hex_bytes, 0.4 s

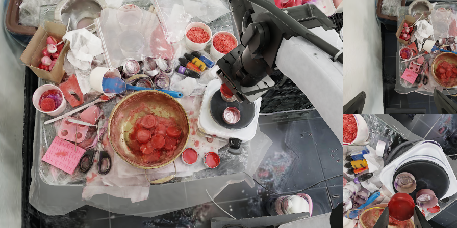R 157 563 238, -6 100 7, 63 9 -77, 31. L -282 361 144, -2 88 47, 100 -2 9, 92. Camera 678, 5 95 30, 100 -5 0

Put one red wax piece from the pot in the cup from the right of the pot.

80E81382F7EE7FE7EEB2B800800800800800800000
